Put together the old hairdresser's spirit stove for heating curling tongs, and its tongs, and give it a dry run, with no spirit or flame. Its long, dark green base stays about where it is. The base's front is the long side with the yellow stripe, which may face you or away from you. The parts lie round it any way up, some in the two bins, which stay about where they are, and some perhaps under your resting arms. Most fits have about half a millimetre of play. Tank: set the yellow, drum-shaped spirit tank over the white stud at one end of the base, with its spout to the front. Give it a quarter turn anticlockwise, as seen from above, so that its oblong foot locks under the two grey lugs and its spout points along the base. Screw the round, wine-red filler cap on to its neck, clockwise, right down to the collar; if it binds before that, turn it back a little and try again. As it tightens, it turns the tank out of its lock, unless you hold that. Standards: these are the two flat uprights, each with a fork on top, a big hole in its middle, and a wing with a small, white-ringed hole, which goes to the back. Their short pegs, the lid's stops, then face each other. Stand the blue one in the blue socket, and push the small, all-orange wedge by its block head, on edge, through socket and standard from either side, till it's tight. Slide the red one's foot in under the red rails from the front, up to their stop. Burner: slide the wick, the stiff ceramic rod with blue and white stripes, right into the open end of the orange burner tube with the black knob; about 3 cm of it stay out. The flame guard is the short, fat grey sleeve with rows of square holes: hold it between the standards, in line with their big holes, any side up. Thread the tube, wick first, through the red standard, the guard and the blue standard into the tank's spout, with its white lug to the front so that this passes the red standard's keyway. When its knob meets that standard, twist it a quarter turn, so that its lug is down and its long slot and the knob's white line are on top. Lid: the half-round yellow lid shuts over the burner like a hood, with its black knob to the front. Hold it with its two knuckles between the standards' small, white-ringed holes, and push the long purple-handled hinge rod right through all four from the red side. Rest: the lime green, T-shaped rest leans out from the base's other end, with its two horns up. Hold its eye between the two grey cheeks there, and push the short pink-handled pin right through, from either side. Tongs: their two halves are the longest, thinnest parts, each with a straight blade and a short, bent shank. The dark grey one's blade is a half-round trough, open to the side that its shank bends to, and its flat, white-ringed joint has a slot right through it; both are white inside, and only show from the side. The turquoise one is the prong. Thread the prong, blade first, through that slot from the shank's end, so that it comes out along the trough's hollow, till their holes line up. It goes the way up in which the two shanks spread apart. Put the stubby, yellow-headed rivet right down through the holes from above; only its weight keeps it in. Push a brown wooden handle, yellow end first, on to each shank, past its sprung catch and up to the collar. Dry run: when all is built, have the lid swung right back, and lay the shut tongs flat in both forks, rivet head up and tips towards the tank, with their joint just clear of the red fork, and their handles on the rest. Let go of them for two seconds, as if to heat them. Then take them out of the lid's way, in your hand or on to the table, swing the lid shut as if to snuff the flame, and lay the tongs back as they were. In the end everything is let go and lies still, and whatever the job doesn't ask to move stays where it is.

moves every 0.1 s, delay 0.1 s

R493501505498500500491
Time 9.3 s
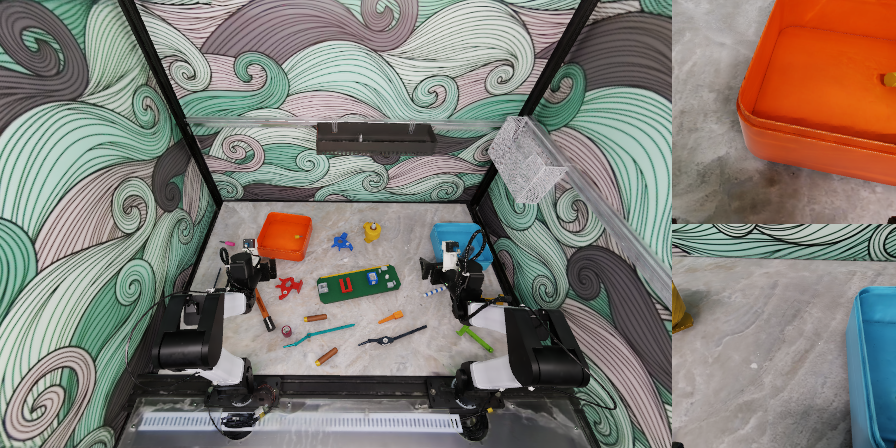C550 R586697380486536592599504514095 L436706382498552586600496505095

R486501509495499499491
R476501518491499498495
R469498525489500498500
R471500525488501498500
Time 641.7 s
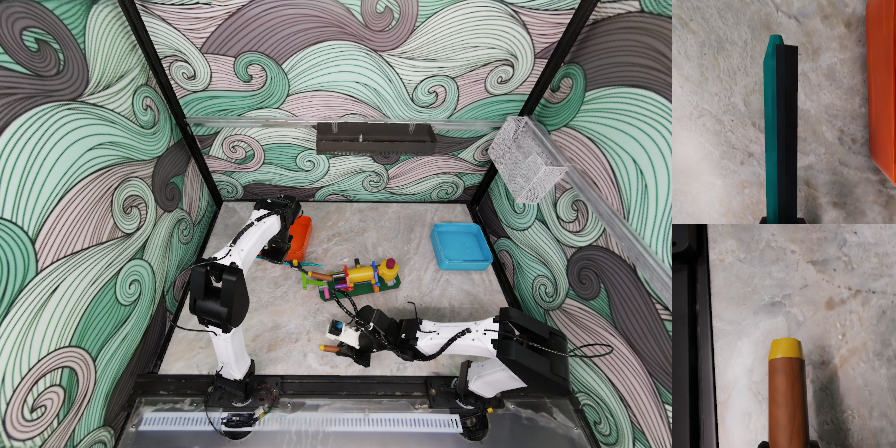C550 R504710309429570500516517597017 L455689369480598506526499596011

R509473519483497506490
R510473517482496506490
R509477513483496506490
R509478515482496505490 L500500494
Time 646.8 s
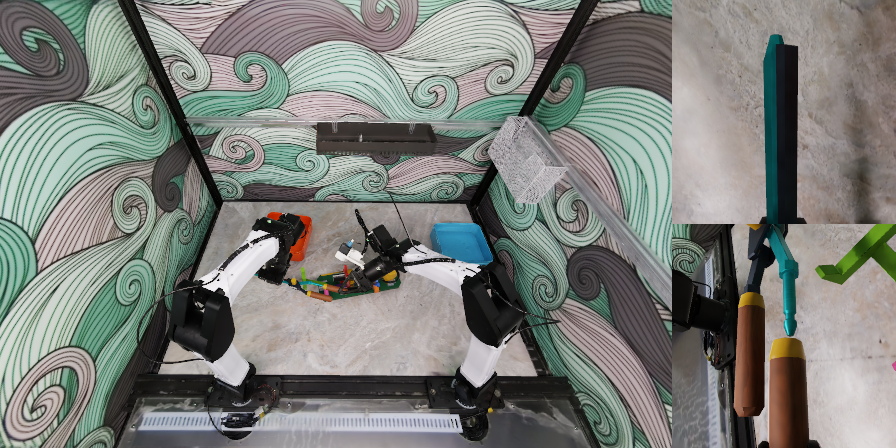C550 R505688344419551472519570569017 L454689354476597508526498597011

hold
hold
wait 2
R499500500500500500506
R498500500
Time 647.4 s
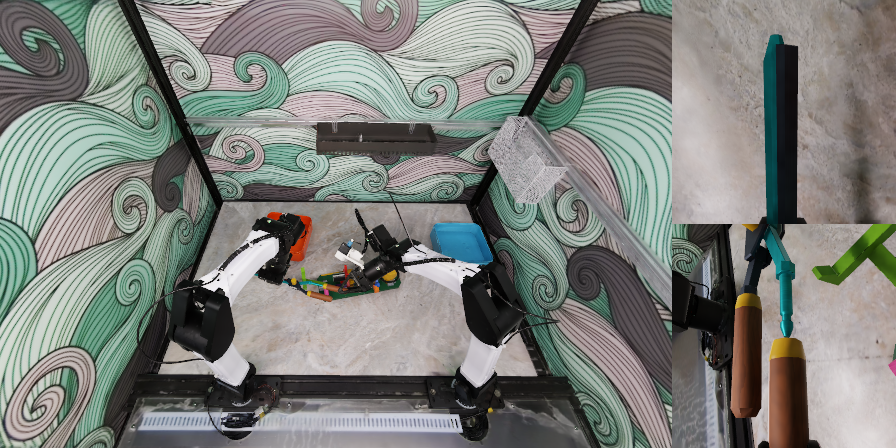C550 R505688344419551472520569569017 L454689354476597508526499597011

R497500500
R495500501
R493500503
R492500504
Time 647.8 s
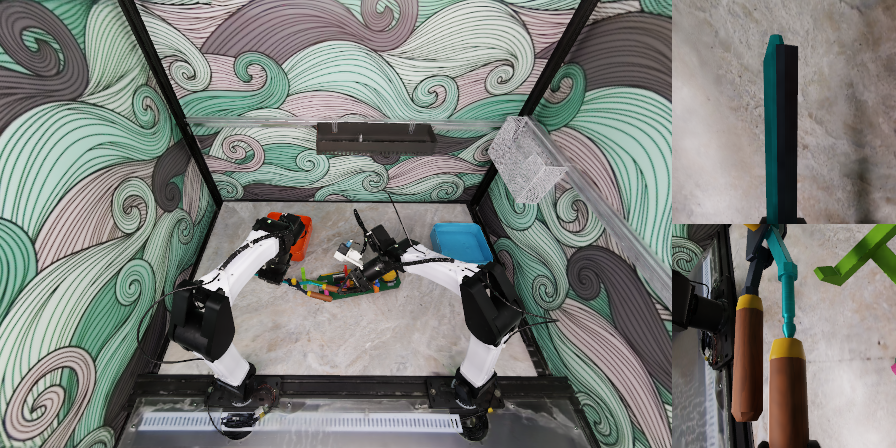C550 R504688344419551471519569570017 L454689354476597508526499597011

R491499504
R490499503
R492499502
R492499503
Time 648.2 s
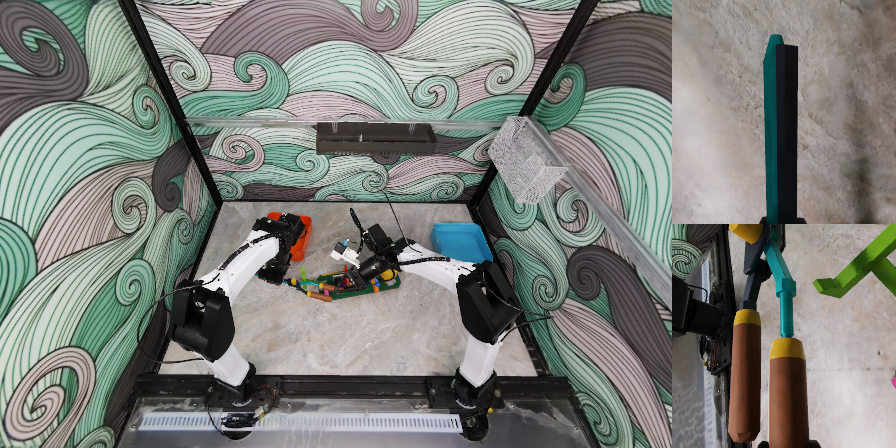C550 R502688345419552472519569570017 L454689354476597508526499597011

R491499503
R492499503
R492499503
R493499502
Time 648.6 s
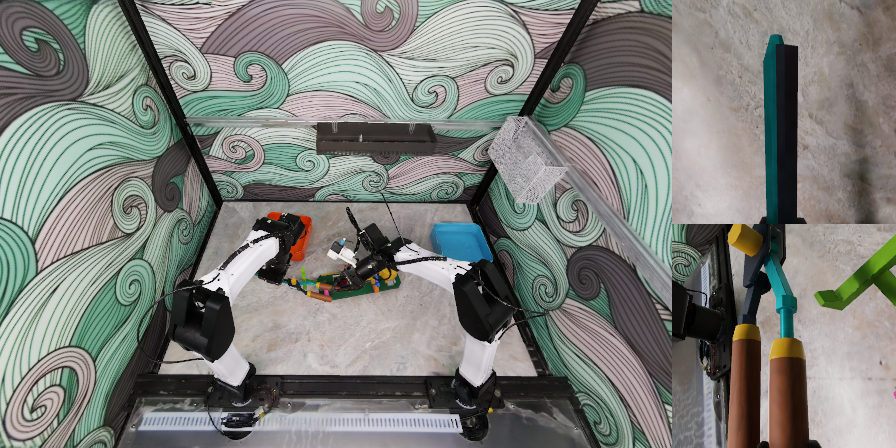C550 R499688345419552471519569570017 L454689354475597508526499597011

R495499502
R497499502
R498499501
R498499501
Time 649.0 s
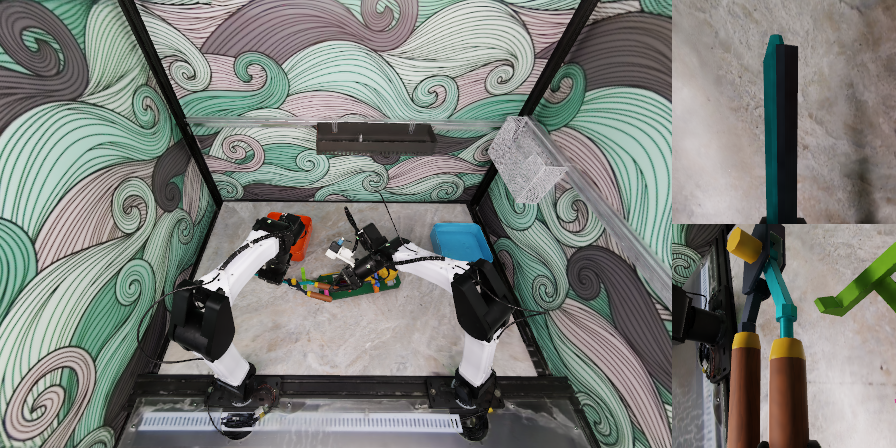C550 R498688345419552472520569570017 L454689354475597508526499597011

R498499501
hold
hold
hold
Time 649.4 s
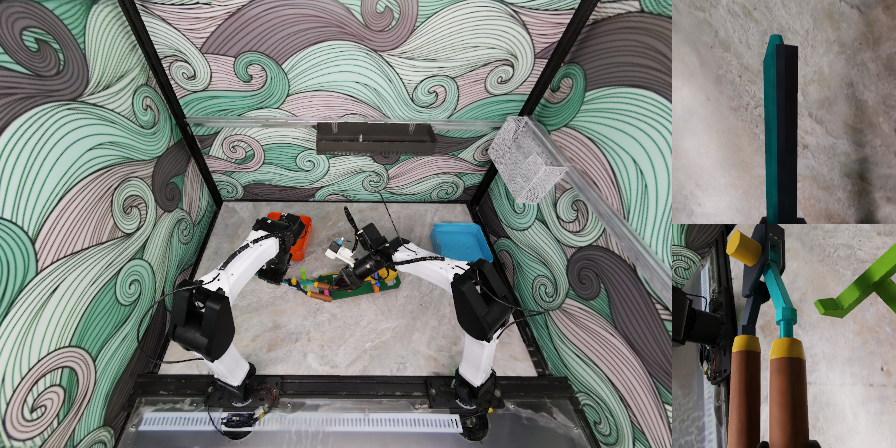C550 R498688346419552472520569569017 L455689354476597508526499597011

hold
R496497502502499502490 L505501499500501498490
R493495503504499503490 L510502498499502495490
R489493505505499504490 L515503497498503493490
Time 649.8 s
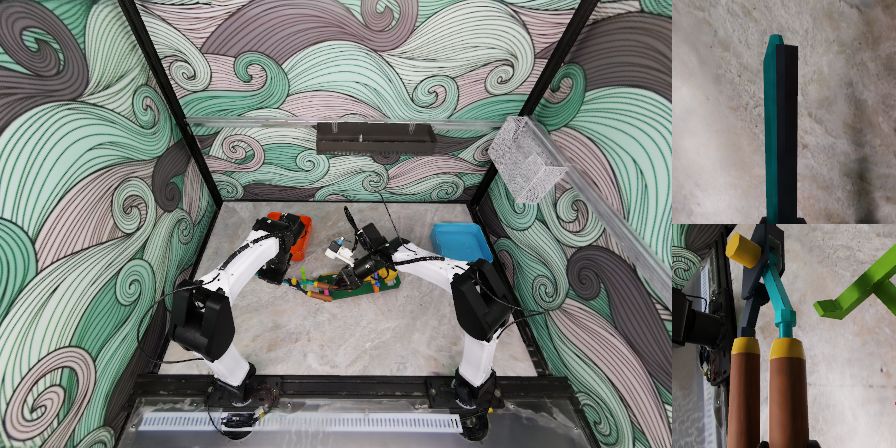C550 R498688346419552472520569569017 L455689354476597508526499597011

R486490506507498505490 L520503496498503491490
R484488507508498506490 L523503496497504489490
R484487507507498507490 L525503495497504489490
R484486507507498507490 L525503495497504488490
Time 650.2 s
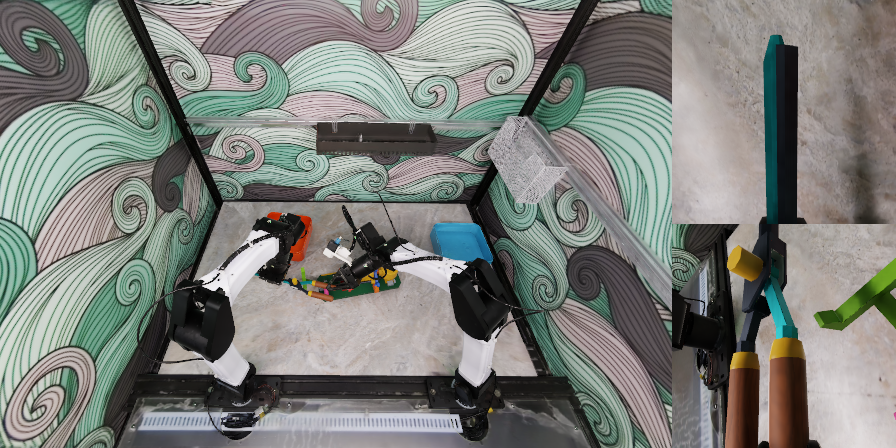C550 R496688346419551473519568571017 L455689354477597508526498597011

R483486507507498507490 L525503495497504489490
R486489505506499506490 L520503496497504491490
R490491504505499504490 L517503496498503492490
R492492504504499504490 L514502497498502493490
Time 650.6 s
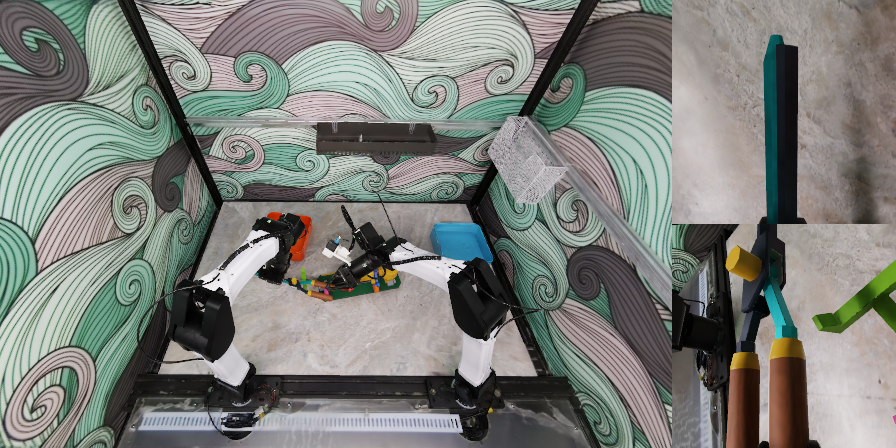C550 R496688347419551472520568570017 L455689354476597508525498597012

R493493503503499503490 L512502497498502494490
R494495503503499502490 L509502498499502496490
R496496502502500502490 L506501498499501497490
R497497501501500501490 L503501498499501498490
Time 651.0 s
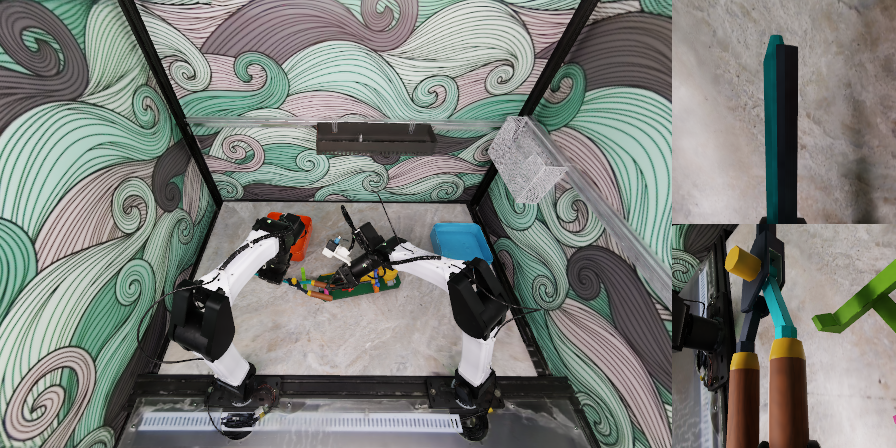C550 R496688347419552472520569570017 L455689354476597508525498597012

R499498500500500500490 L501501499499501499490
R499498500 L501501499
R498498500 L502501498
R499498500 L503501498
R498498500 L503501498
R498498500 L502501498
R498498500 L502501498
R499498500 L502501498
R499498500 L502501498
L502501498
L502501499
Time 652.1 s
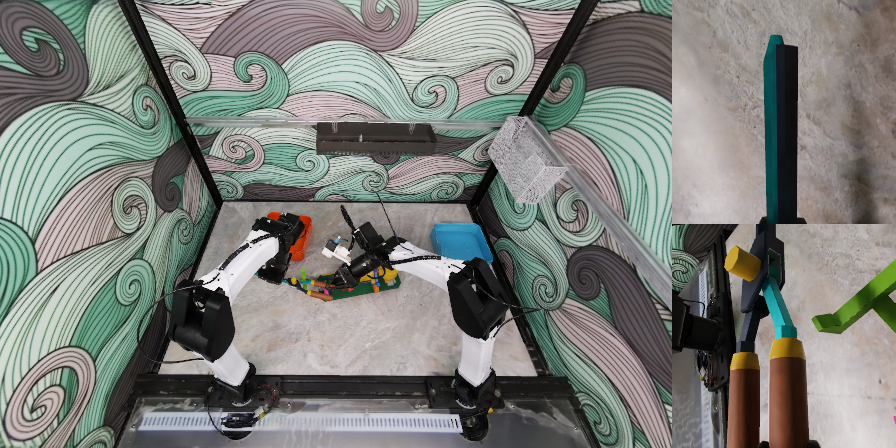C550 R495688347419552472520569570017 L454689354476597508525498597012

L501501499
L501501499
L501500499
hold
L501500499
L501500499
hold
L501500499
L501500499
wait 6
R499499500501500501516
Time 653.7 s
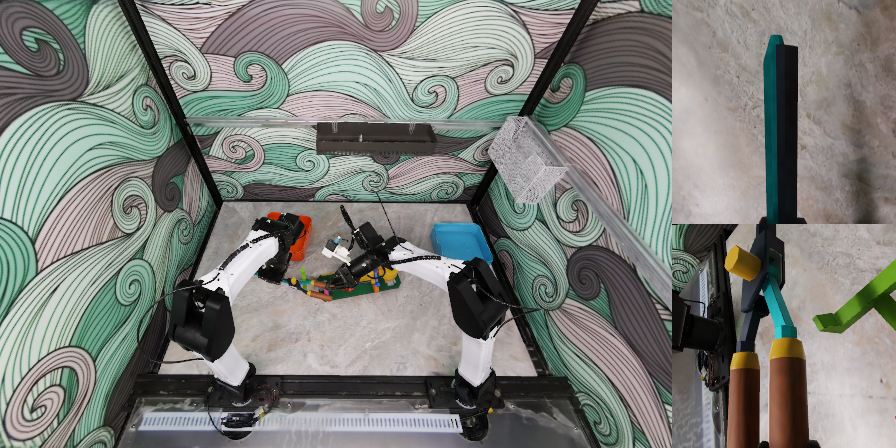C550 R495688347419552472520569570017 L454689354476597508526498597012

R499499500501500501516
R500499500501500501513
R504503498 L494499501502498504490
R506505497497501497500 L492498502502498505490
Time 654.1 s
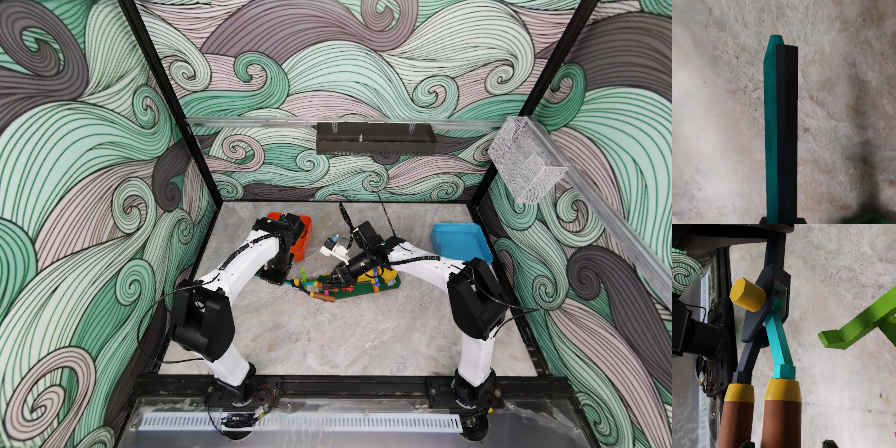C550 R494687348418550473518567572032 L457690353481598506527499596012

R506505497496501497500 L492498502502498505490
R509503498496501497500 L492499502502498505490
R512501499497500497500 L494499502502498504490
R516496500497500498500 L496499501501498502490
